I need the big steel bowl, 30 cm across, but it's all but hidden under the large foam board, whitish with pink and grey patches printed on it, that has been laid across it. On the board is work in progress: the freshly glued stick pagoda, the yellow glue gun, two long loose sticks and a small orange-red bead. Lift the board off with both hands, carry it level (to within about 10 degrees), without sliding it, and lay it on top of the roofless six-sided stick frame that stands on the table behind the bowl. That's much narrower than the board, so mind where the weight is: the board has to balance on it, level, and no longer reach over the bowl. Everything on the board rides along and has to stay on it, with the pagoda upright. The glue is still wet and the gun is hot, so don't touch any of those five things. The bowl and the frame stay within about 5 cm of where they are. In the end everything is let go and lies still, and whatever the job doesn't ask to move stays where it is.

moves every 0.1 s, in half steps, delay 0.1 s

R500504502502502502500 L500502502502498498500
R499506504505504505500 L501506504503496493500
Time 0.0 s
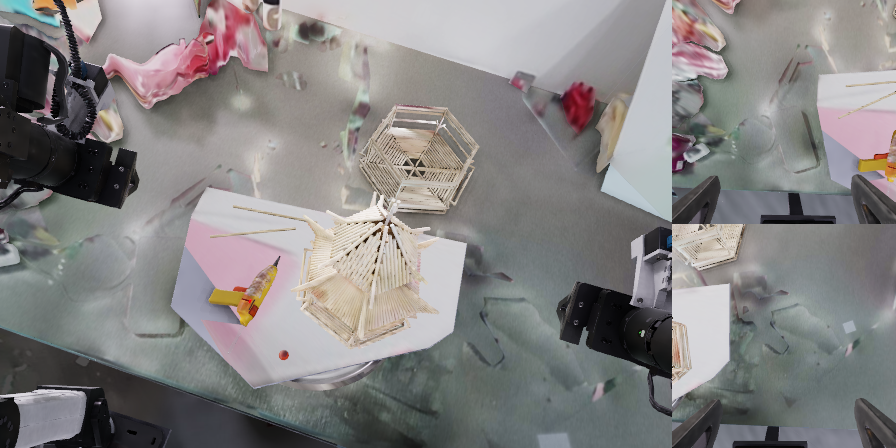C561 R597644297514588545597497475094 L438646340512590541597498477094

R498514513514510510500 L503514507505488485500
R498514519523516516500 L507514513512482475500
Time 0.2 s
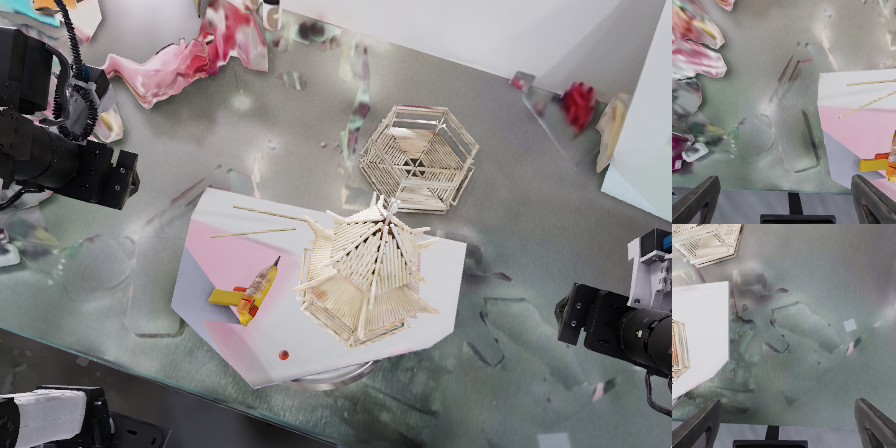C561 R597647297513589544597499475094 L438649340512591539598497478094

R495516527535522524491 L511514516519476462491
R496512533546528530491 L514512522525470452491
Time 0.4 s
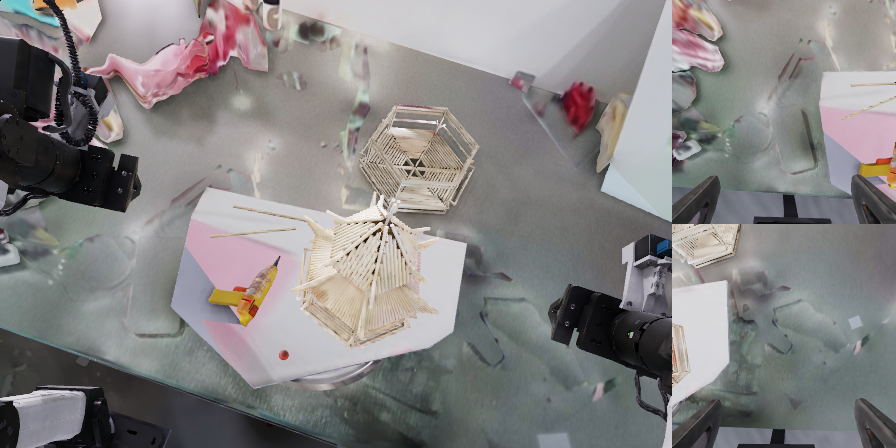C561 R597651298511588546595504470090 L437653340514590540598492484090

R494516542554532538485 L518516529529466441486
R495518550561534543490 L521518537532464433490
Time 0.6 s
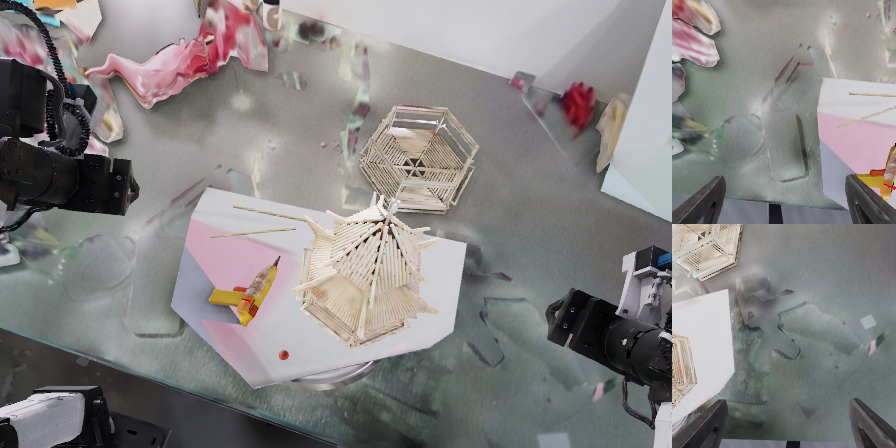C561 R597656299507585552592515463081 L437657340520587545598481494081

R496522556569532550485 L522522541534466424485
R497522560574532555490 L524520542537466419490
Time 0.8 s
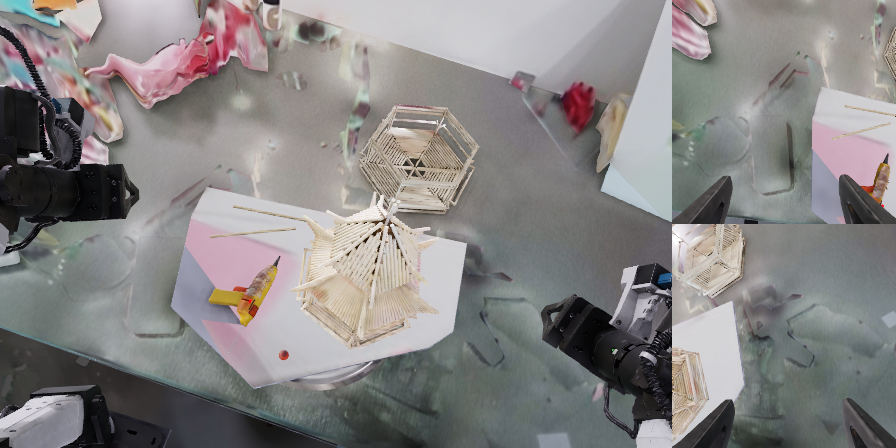C561 R596661300504581558587526457074 L437662341525583549595470502074

R495520560577526561485 L526520540541472415486
R491514561579520562490 L526516538542476410490
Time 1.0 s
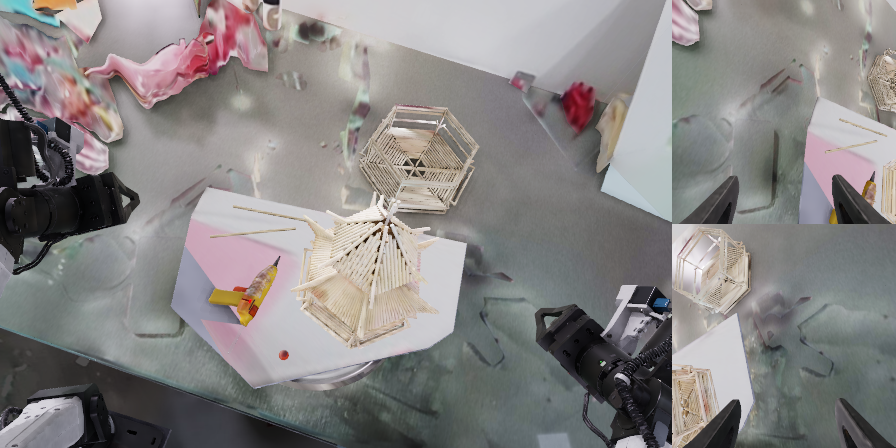C561 R595671302498572570573548452062 L437671341535574558585449513062

R487510558577510562485 L527512534542484410485
R482504552577502562490 L530506529542492410490
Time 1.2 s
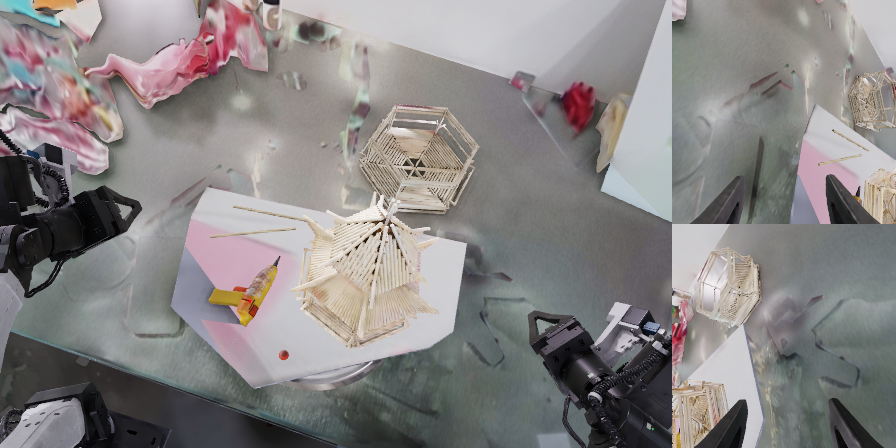C561 R594680304492561579559566454053 L438678342544563565571432518053

R472498546573490561495 L536500519541506415495
R465498539567480560500 L539496511539516419500
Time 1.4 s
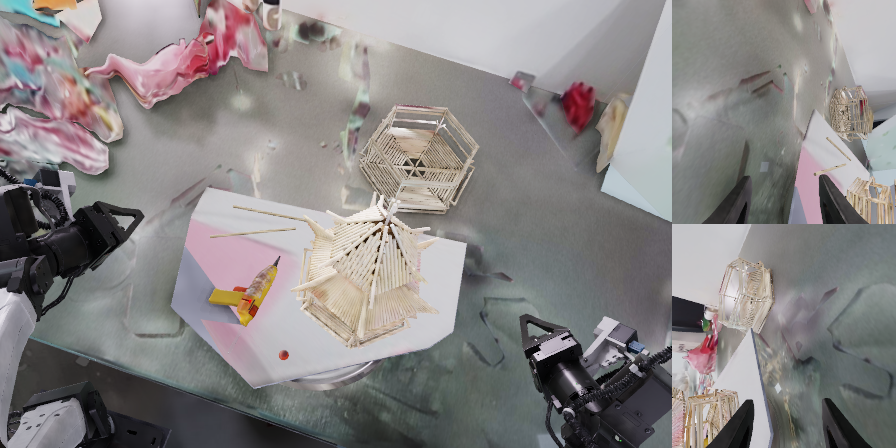C561 R592686306485548587545581463048 L440685342552549569553417519048

R453494531557468554500 L543490500535528428500
R446486525554460547500 L547490489532536435500
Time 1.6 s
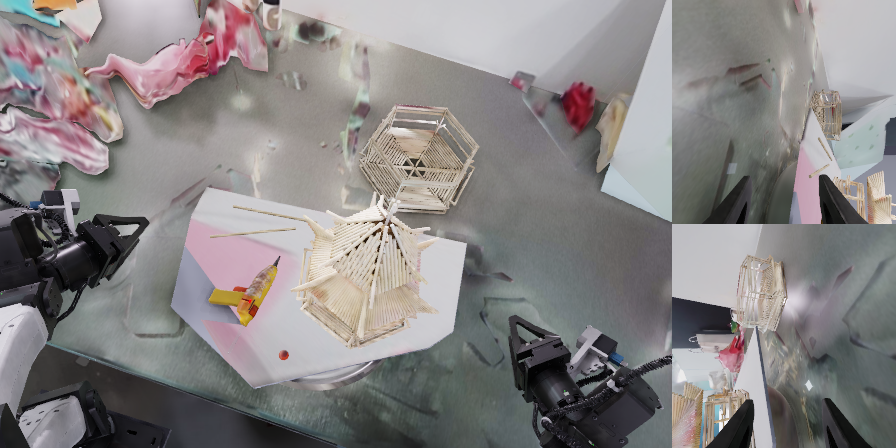C561 R588693308475536590528592471048 L442692342562536570534408517048

R442476517547456534500 L548476483531542447500
R437472510542452527500 L549472478530546457500
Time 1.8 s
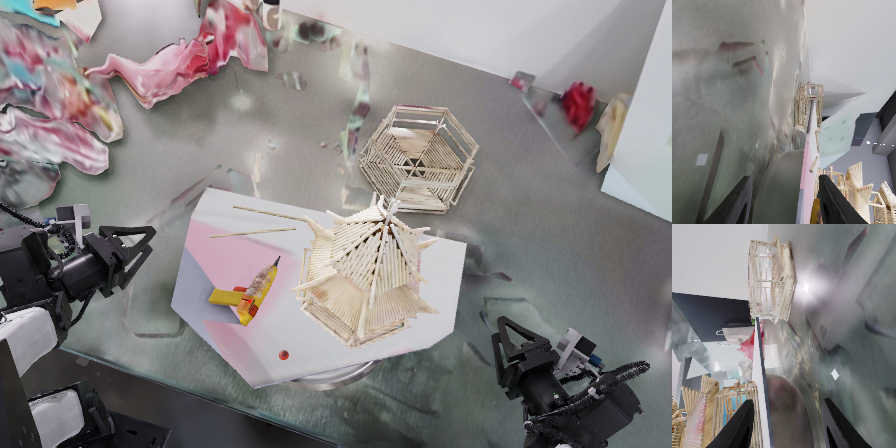C561 R585697310464526590516596479048 L445695341571525566519403516048

R438468504536452518500 L544468475529546470500
R437470500531454512500 L542468474528544478500
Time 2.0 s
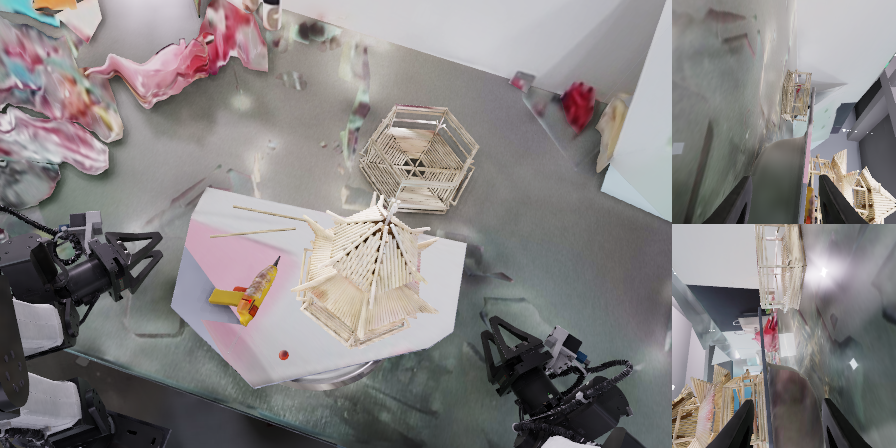C561 R581698311455517588508599485048 L448697340578516560508401515048

R450468495525462505500 L534464475526536489500
R460472495519470502500 L528472476521530492500
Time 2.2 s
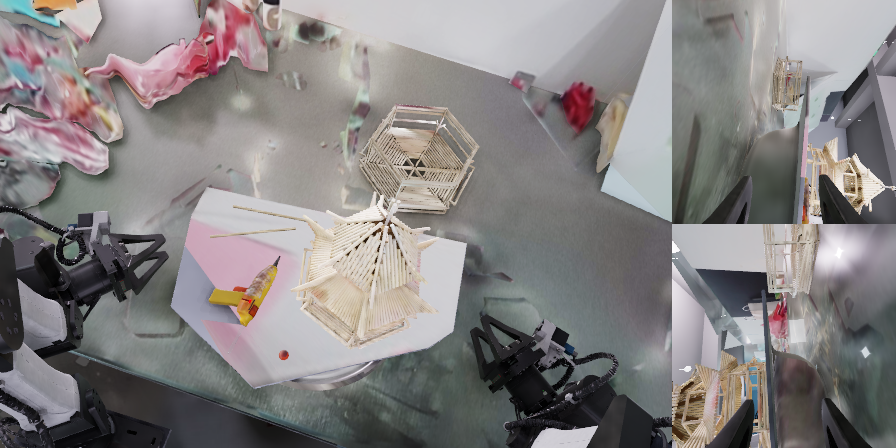C561 R579698311448512585506599489048 L449696339582511557505401511048

R475472497516480497500 L522470479518522497500
R483478497511486496500 L517480482512518498500
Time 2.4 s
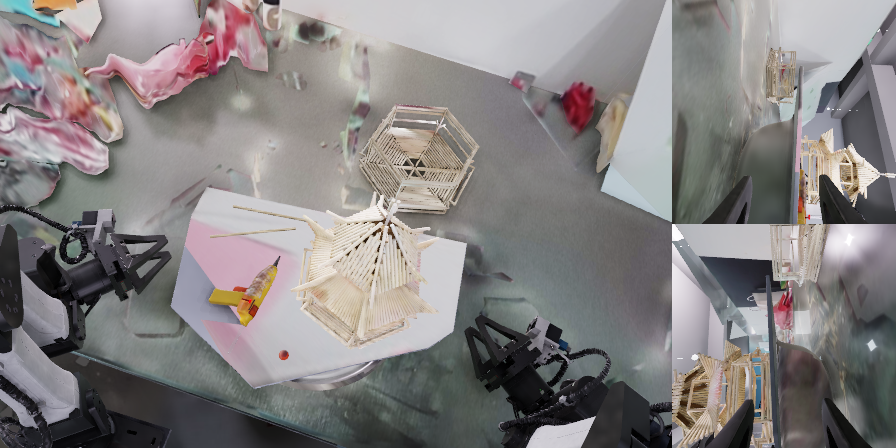C561 R576697311444509582505600493048 L450695338584507553504400507048

R489484498507490497500 L513484485510514500500
R490488500506490499500 L511488486508512500500
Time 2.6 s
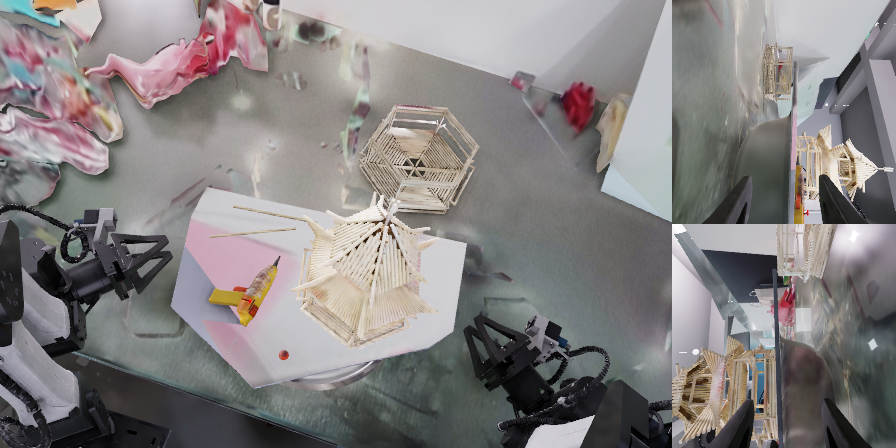C561 R576696311443507582505600495048 L451694338585506552504400505048

R492488500506492499500 L512490488506510501500
R492490502506492497500 L510490488506510501500
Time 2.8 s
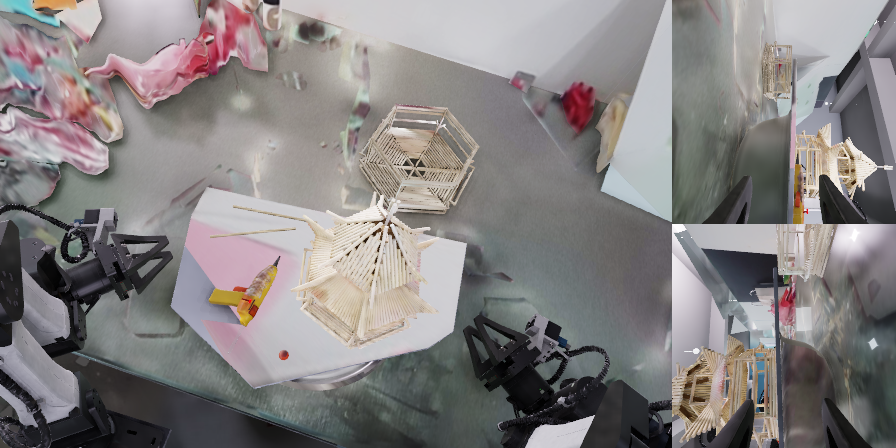C561 R575695310442507581505600496048 L451694338586505551503400504048

R494492501504494497500 L508492490506508501500
R496494503 L505492493506506501500
